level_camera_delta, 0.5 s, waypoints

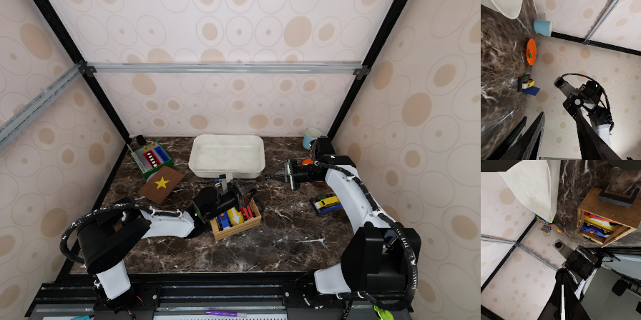R 115 561 386, -84 50 22, 11 55 -83, 4. L 54 598 366, 85 0 52, -9 -99 15, 43. Camera 795, 1 77 64, 100 -1 0

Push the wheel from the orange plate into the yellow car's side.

R501502501500500500496 L508472502507500490501
